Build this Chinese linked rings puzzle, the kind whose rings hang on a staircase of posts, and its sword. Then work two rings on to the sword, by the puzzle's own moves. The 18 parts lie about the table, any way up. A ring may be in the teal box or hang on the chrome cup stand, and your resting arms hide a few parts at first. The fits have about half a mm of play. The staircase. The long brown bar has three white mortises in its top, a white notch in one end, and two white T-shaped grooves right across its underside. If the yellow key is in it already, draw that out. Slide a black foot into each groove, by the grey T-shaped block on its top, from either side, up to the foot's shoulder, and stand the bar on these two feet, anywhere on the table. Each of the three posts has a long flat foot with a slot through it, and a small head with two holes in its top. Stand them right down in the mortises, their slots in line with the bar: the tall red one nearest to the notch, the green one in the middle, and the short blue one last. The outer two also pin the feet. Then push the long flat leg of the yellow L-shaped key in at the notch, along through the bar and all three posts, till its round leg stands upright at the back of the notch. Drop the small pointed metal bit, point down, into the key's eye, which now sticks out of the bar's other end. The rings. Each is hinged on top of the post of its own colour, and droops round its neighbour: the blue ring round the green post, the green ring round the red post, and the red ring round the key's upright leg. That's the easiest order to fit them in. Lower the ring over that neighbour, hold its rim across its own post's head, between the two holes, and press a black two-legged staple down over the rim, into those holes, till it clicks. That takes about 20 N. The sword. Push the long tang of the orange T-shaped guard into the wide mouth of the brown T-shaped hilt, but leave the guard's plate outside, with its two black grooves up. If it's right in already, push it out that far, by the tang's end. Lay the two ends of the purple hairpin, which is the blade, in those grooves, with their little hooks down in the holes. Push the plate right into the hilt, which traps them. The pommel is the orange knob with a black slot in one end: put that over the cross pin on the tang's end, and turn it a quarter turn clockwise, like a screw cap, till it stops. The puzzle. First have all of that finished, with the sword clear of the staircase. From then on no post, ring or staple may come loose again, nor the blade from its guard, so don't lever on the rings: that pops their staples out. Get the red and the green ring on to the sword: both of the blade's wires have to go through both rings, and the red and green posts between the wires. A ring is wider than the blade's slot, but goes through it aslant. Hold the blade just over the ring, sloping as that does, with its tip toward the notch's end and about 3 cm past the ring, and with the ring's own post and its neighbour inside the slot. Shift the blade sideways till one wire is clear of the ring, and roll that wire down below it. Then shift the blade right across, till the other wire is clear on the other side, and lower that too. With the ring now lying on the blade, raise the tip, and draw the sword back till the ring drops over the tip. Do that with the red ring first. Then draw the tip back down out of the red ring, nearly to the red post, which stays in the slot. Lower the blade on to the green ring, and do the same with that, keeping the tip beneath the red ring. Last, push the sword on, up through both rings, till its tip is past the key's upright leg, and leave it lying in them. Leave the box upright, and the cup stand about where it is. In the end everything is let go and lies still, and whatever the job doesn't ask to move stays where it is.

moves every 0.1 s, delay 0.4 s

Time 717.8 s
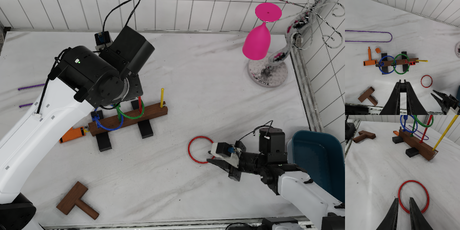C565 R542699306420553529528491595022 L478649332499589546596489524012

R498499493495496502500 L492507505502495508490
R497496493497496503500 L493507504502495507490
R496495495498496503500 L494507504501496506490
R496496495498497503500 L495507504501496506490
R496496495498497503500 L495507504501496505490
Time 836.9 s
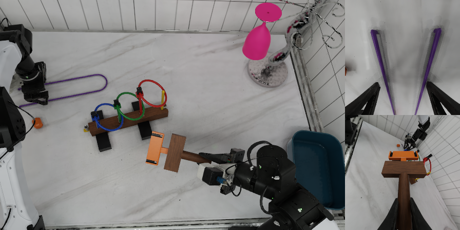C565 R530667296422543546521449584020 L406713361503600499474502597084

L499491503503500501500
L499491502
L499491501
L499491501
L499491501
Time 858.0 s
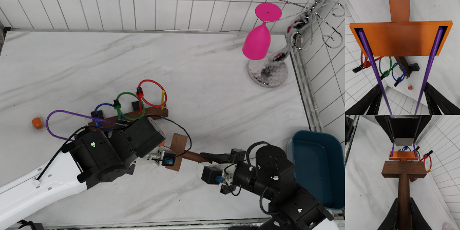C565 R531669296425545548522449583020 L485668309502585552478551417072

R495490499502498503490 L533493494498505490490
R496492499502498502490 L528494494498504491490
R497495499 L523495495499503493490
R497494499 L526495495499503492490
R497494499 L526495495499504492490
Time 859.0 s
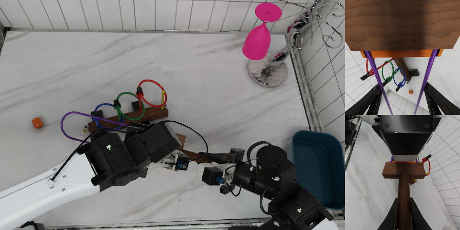C565 R530667296422542547522448583020 L494666307506585552477552417073

R497494499 L526495495498505491490
R497494499 L526495495498505490490
R497494499 L527495495498505490490
R496493499502498502490 L528495495498505490490
R496493499502498502490 L529494494498505489490
R496493499502498502490 L529494494498505489490
R496493499502498502490 L529494494498505489490
R496493499502498502490 L529494494498505489490
R496493499502498502490 L529494494498505489490
R496493499502498502490 L529494494498505489490
R496493499502498502490 L529494494498505489490
R496493499502498502490 L529494494498505489490
R496493499502498502490 L529494494498505489490
R497494499 L528496495498506488490
R498495499501499501490 L527497496497506488490
R498497499 L527498496497506487490
R499498499501500500490 L526499497497507487490
R500499500 L526499497497507487490
R500500500500500499490 L526498497497507487490
L525496496497506487490
L525496496497506488490
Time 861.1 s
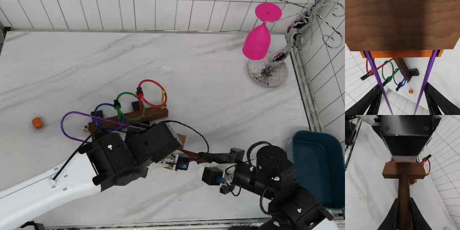C565 R530667296422542547522449583020 L494667307505585552477551417073

R500497499 L524495496498506488490
R500497499 L524495496498506488490
R499498499 L524495496498506488490
R500498500 L521495497498505490490
L516495497499504492490
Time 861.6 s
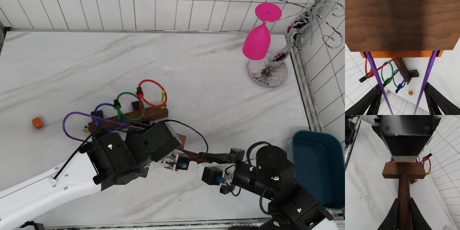C565 R530668296423543547522449583020 L494667307507586551477551417073

L515495498499504492490
L515495498499503492490
R500499500500500500508 L515495498499503492490
L515495498499503492490
L515494498499503492490
L515494498499503492490
L515494498499503492490
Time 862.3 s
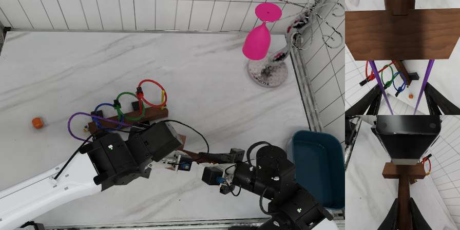C565 R530667296422543547522449583020 L496668307510586550477551417073

R500498500501499501500 L515495498499503492490
R500498500502498503500 L515494498499503492490
R500498499502497504500 L515494498499503492490
R499499499502496506500 L514495497499503492490
R499501499501496506500 L514495497499503492490
R498501499501496506500 L514495497499503493490
R498500499502496506500 L514494497499503493490
R498499499502496506500 L513494497499503493490
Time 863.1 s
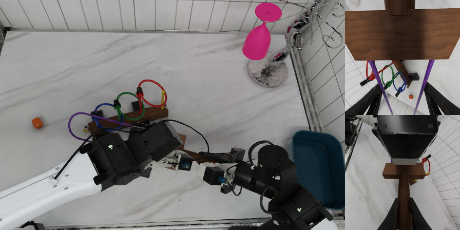C565 R530667296421541546522449583020 L497668307511586550478551417073

R498499499502496507500 L513494497499503493490
R498498499502495507500 L513494497499503493490
R498498499501496505500 L513494497499503493490
R498499499500498503500 L513494497498503493490
R498500499 L512494497498503493490
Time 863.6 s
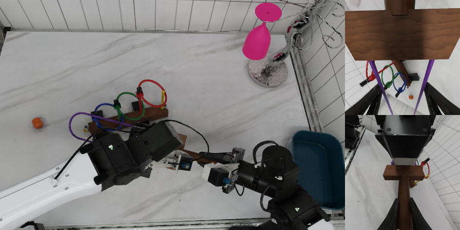C565 R530667296417534543522448583020 L497668307511586550478551417073

L513494496498503493490
L513494496499503493490
L513494496499503493490
L513494496499503494490
L513494496499503494490
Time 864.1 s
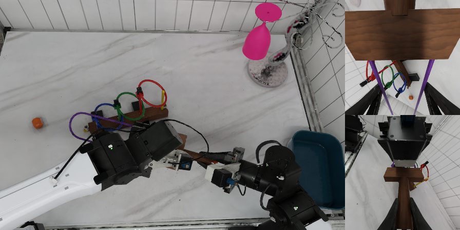C565 R530667296414530541522448583020 L497668307512586550478551417073

R499502499499500501522 L511495497499503494490
R499502499499500501522 L508495498499503494490
R502506501497501500513 L503496499500502496490
R506515503494505497500 L492498500
R513513501493505496500 L488498501501499503490
R518509498493505496500 L487497502501499504490
R523502494494504496500 L487497502501499504490
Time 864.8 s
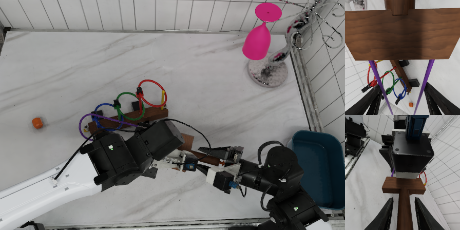C565 R528663295411524538520444581041 L502667306520585548479552417073

R520497490495501497500 L486497502502499505490
R514496490497499497500 L486497501502499504490
R511498489496498497500 L487497501502498504490
R510500490496498497500 L489497501501498503490
R510498491497499498500 L493500501500499503490
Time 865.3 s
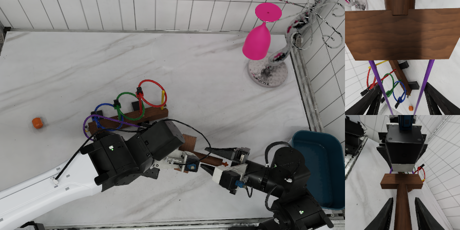C565 R533662295413525542523447581041 L503668306523585547479551417073

R509498491497499498500 L496502501
R508498491497499498500
R508498492497499498500
R508497492
R507498493
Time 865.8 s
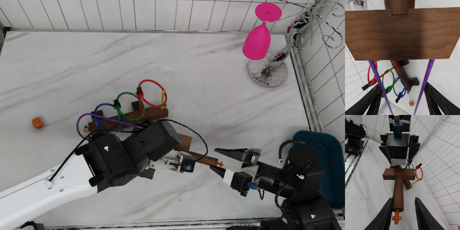C565 R537659293413526541523447582041 L500667306519586548478551417073

R504500494
R502502494
R501504495 L502500501
R501503496 L502500501
R502502497 L502500501
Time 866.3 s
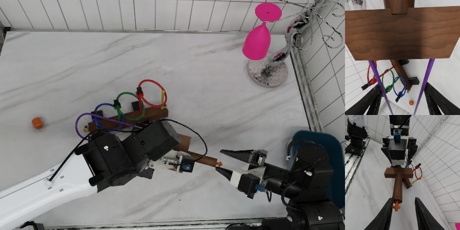C565 R540657292413527541522447582041 L499667306519586548478551417072

R502501498 L502500500
L502500500
L502500500
L502500500
L502500500
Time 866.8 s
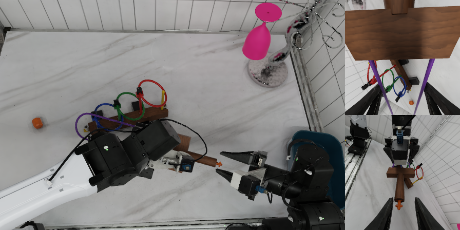C565 R540658291413528540521448583041 L499667306519586548478551417072

L502500500
hold
hold
hold
R513500508501506500516 L504489501495497496490
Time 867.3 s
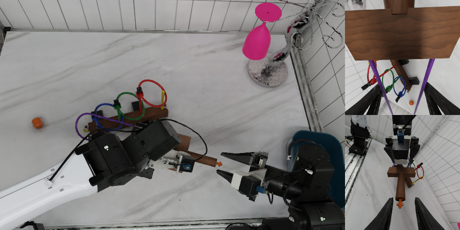C565 R541658291413529540521449583041 L499667306519586548478551417072

R527500515501511500516 L506478503490495493490
R530500516500512500509 L506475503488493491490
R530502513499510500527 L503480501485492491490
R529503511499509501527 L501488496482493492490
R527503509499508501515 L501495494482494494490
R528502510500509501509 L503495494481494493490
R529501511500509501509 L504494493480493492490
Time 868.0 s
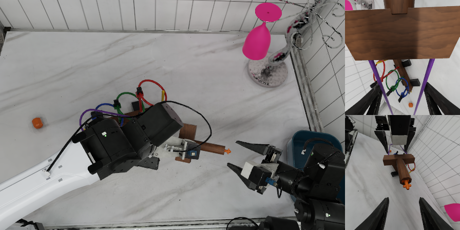C565 R549657297420528553533448579062 L502659309524586545486549414072

R525501510501508501505 L504494494481494492490
R514501505500504500500 L505492495479493491490
R502501500 L506491494477492489490
R497500497 L508489495475491487490
R497500497 L509490493473491486490
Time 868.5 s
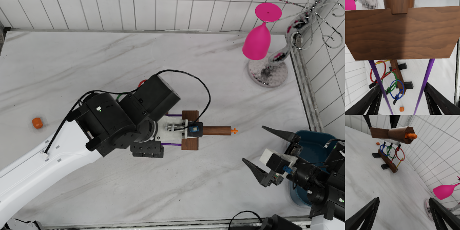C565 R563657303431529566547449572090 L504654311531590532498534406072

R497501497 L510490492472491486490
R496501498 L512490491472491486490
R497501498 L512490491472491485490
R498501499 L512489491471491485490
R498501499 L513488491471491484490
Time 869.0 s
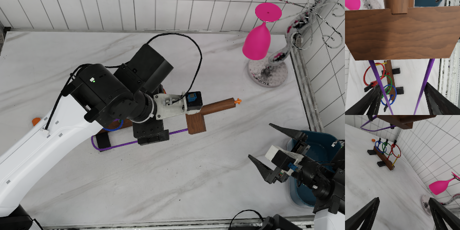C565 R566657304433529568548447570090 L507648314543589516514511402072

L514487493471492484490
L514488492471492484490
L515487493471492483490
L515487494471492483490
L517485496472492481490
